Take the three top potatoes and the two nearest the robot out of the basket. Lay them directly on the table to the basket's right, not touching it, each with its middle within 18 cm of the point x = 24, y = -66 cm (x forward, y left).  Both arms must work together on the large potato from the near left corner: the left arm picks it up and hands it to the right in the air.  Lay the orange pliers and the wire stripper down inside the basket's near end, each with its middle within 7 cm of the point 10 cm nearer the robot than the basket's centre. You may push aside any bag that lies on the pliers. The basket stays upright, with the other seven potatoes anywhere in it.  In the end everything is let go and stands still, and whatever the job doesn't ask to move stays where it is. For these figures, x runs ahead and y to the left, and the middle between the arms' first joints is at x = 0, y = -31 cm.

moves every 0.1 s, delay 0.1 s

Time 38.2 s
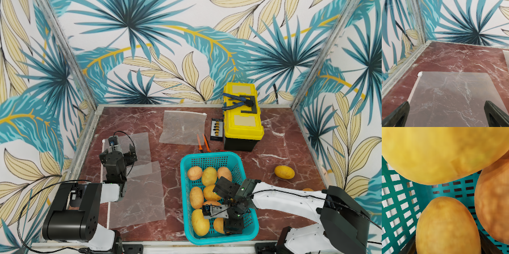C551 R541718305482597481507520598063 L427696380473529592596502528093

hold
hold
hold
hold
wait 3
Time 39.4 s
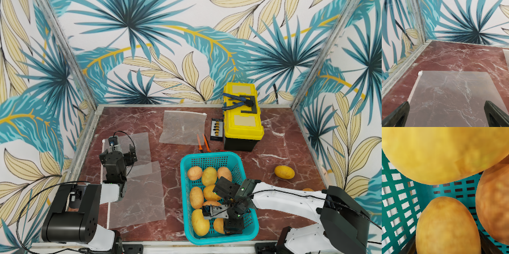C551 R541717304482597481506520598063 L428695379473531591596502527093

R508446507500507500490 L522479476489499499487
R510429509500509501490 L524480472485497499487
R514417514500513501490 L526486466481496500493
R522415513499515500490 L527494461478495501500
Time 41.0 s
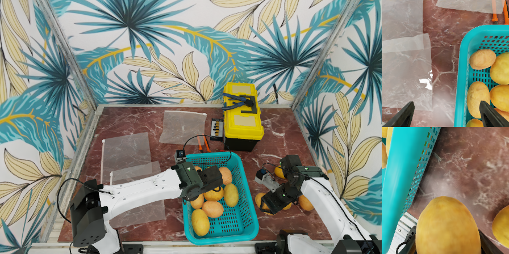C551 R579709319473596499583524550063 L500684331478585548597513521081

R502518526511513501490 L541502436475490497500
R502512524510510501490 L543502436475491493500
R502506520508507500490 L536510441476492496500
R502505517506506500490 L531519447477493501500
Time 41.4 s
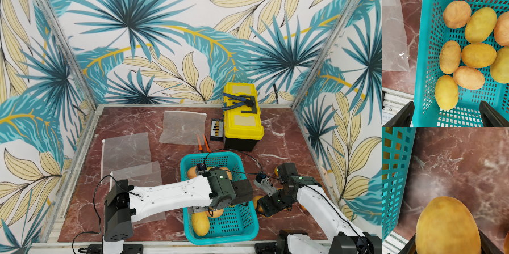C551 R579716322473596506587522544063 L521685314489596527597504523081

R502503514505505500490 L512533461480494510500
R503502512504504500490 L497542472484495517500
R503499511504504500490 L484536483489497519500
R503497510504504500490 L480527490493498517500
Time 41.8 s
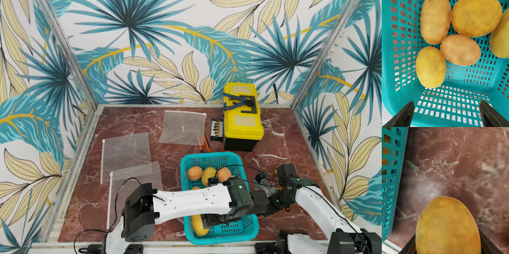C551 R579718323473596507587522544063 L528697306483598510596514525081

R502495510504504500518 L480514493496498514500
R502495510503504500518 L480506495497498512500
R502495510503504500516 L480504496498499511500
R503495508503503500500 L480503496498499510500
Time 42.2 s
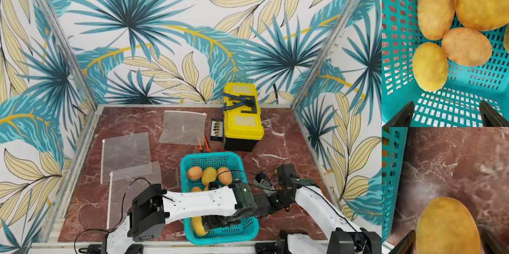C551 R579718323473596508588521543079 L527700305480598508595517525081

R502495507503503500500 L480502497499499510500
R502496506 L480502497499499510500
R502496505 L482502497499499510500
R501497504 L485501498499499508500
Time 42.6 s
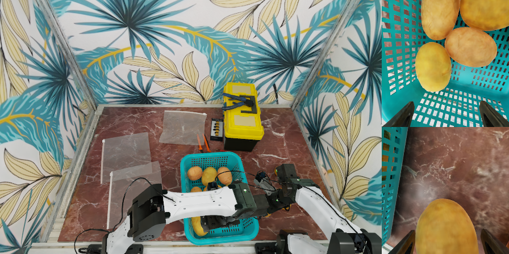C551 R579718324473596510588521542079 L526700304477597507595520526081

R501497503 L489501499499499506500
R500498503 L494500499500500503500
L497500500
hold
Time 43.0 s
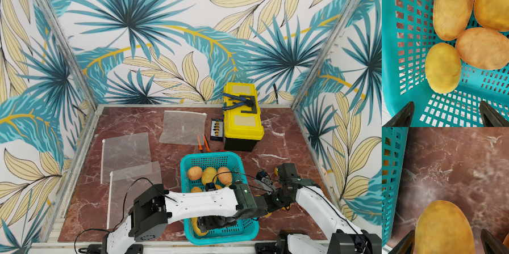C551 R579717325473596511589520541079 L523700304472596506593526526081

hold
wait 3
R500493500 L500506501500499501500
R500485500 L500512502
R497464500504495501500 L498524503499498503500
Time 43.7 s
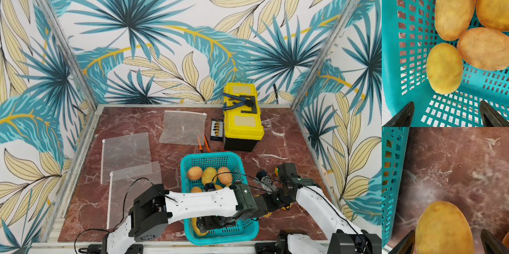C551 R579715326473595513589520542079 L522701304470595506593528526081

R495448498506491501500 L498535503499497503500
R487435498515478505500 L499537504500497501500
R481431496521468507500 L500534504
R476439493524460512500 L503524504501498496500
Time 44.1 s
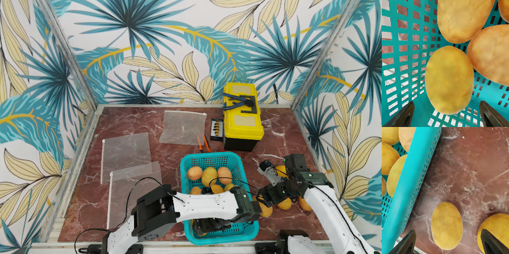C551 R577695331467591527581512557079 L518711303463593504590535527081

R474446494525455515500 L506518505501499495500
R474457495522457517500 L505513505501499495500
R473461495520458518500 L503512504501499496500
R476473494515467516500 L502509504
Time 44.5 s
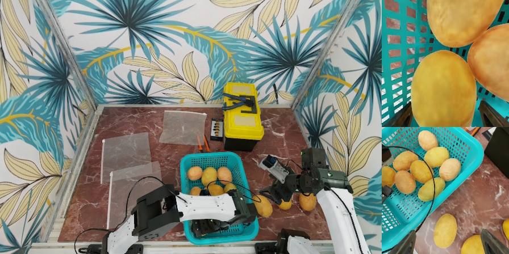C551 R572678332445577532554503584079 L518717304465594504591532528081

R481480494511475513500 L501507503
R486488492506484509500 L500503503
R490491493504490507500 L500501503
R493495494501494505500 L500501503
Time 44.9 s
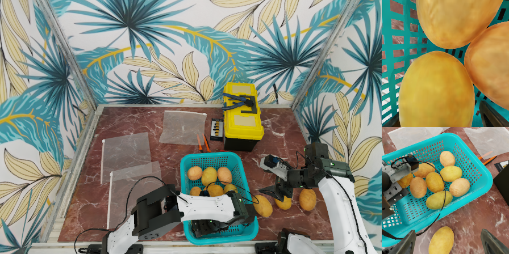C551 R569674332433570527536499593079 L518718304466594505591531528081

R495498495499497504500 L500501503
R496499495499498503500 L500501503500500499460
R497499496499499503500 L500501503500500499460
R497500497 L507501505501500496460
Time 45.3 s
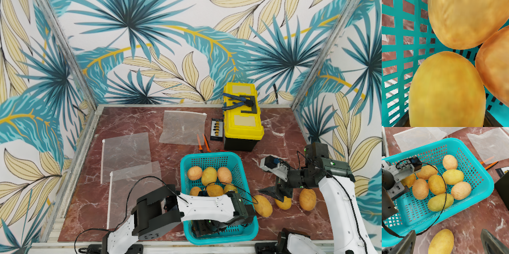C551 R568674331432568526534498594079 L516718303463593504590534527064

R498500497 L508502504501500496460
R499501498 L507502504501500496460
R500502498 L507502504501500496490
R500502499 L508501504501500496490
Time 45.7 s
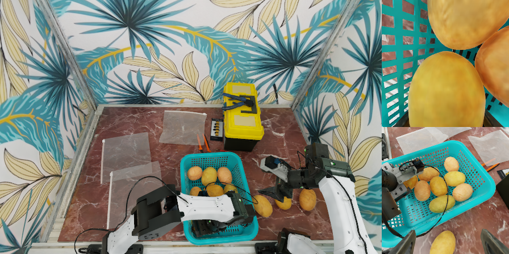C551 R567673331430567526534499594079 L516718303463593504590534528065

R500502499 L507502504501500496490
R500502499 L507502504501500496490
R500502499 L507502504501500496490
R500502499 L507502504501500496490
L507502504501500496490
L507502504501500496490
L507502504501500496490
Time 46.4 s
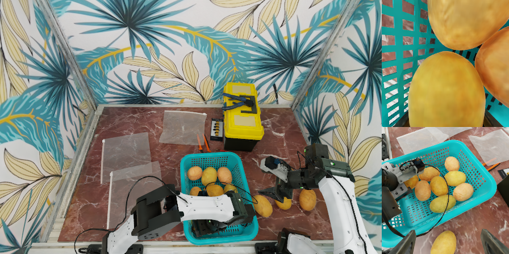C551 R567673330430567525534500594079 L516718303464593504590534528065

L507502504501500497490
L507502504501500497490
L507501504501500497490
L507501504501500497490
L507502504501500497490
L507502504501500497490
L507501504501500497490
R497499500500499502513 L508498504501501496490
R493498500501498504513 L509495504502501496490
R482496498503495510508 L512482505503503493490
R474493497505493516500 L514469506505504491490
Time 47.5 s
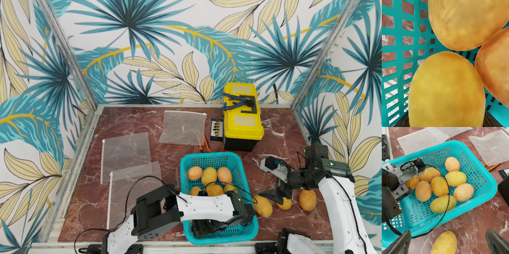C551 R566674330428565525533501594092 L516718303464593504590534528065

R463488496507490522500 L519446509509509487490
R456484497509489527500 L522423511512514484490
R458482499509489527500 L519410515520527483490
R462480501508491526500 L509409516527539486490
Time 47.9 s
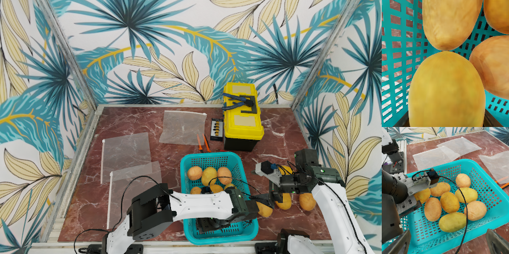C551 R555674326414547518522503597092 L524705307480597514596517523065

R470479504507493523500 L496426515532546491490
R473480504506494520500 L492442518535549493490
R478481505505494517500 L494457522536548491490
R480482505505495515500 L503461524536547486490
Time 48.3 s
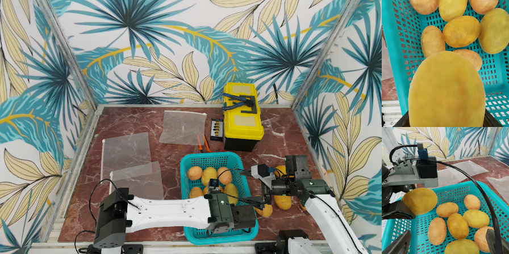C551 R546672325405529514515504599092 L519690310501590544598508481065

R482483505505495514500 L512460522533545481490
R483484503505496513500 L519458520532543477490
R484482503506496512500 L525456519530540474490
R485481504506496511500 L526455519529539471490
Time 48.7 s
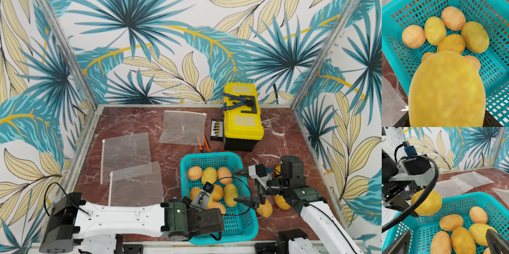C551 R541671325402518510511506599092 L514688314534576555582506443065

R486481504506496510500 L527453518526539467490
R486482503506497510500 L529450513524542464490
R486484502506497510500 L531446508522542461490
R487485502506497510500 L533441503522542459490
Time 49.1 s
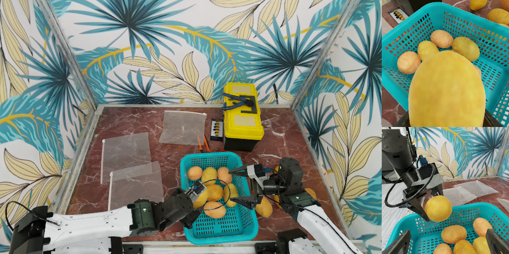C551 R538669324401510506506505600092 L511690321559562552565502424065

R487484504506498510500 L533437498521542458490
R487482503507499510500 L531433495520541457490
R488481502507499510500 L528431493520540457490
R489482503507500510500 L524433491520540458490
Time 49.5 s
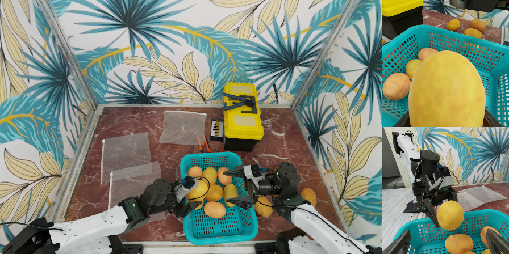C551 R533669324400502499500508600092 L513690326586539533540490409065

R490482504507501510500 L520435488519536461490
R491482504507502509500 L516435485520532464490
R494483504507503508500 L513436483520526469490
R496484505507503507500 L509440483519521474490
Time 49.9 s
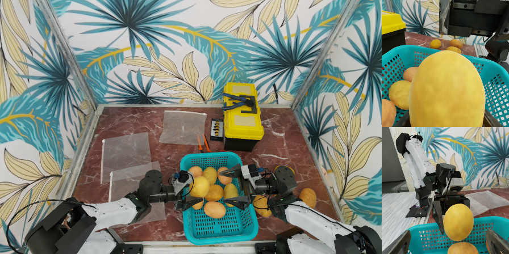C551 R531667323400496497496506600092 L516686327598517514516485403065

R497487505506504505500 L507448485517516480490
R498490505504504504500 L505456487515512484490
R498491504504504503500 L504463490513509488490
R498492505503504503500 L504467492511507489490
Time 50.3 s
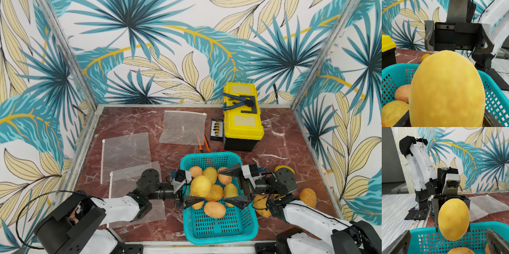C551 R531666324400494497497504600092 L517681325600506506507489401065

R499493504503503502500 L504470493510506491490
R499495503502502501500 L503472495510504491490
R500497502 L503476498509503493490
R500498501 L503479500507501494490
